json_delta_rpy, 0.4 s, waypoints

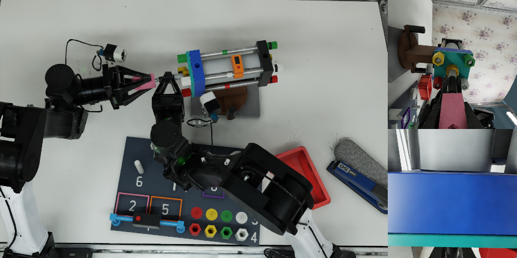R 404 31 152, 100 2 0, 0 -3 -100, 14. L 398 83 150, 18 -98 3, 11 5 99, 24. Camera -23 -23 990, 34 0 -94, 1 -100 1

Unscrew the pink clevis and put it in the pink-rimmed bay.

{"right": {"position": {"x": -0.1, "y": 0.1, "z": -0.1}, "grip": 0.00}, "left": {"position": {"x": -3.0, "y": 12.3, "z": -0.1}, "rotation": {"roll": 0.4, "pitch": -2.5, "yaw": 0.4}, "grip": 0.00}}
